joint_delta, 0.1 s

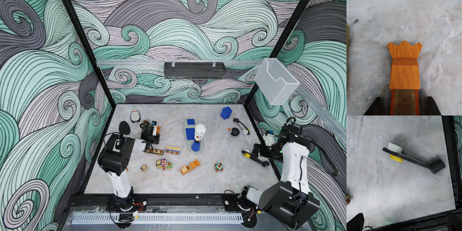R joints -33 67 63 -74 -4 -18, 189 -414 164, 22 -5 -97, -27 -96 -1, 95. L joints -15 104 43 16 -3 -3, 412 191 15, 69 -14 -71, -20 -98 0, 53. Camera -138 68 869, 66 -1 -75, 0 -100 0

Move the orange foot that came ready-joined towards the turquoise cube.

R504497502507503503499 L503502507494508506501
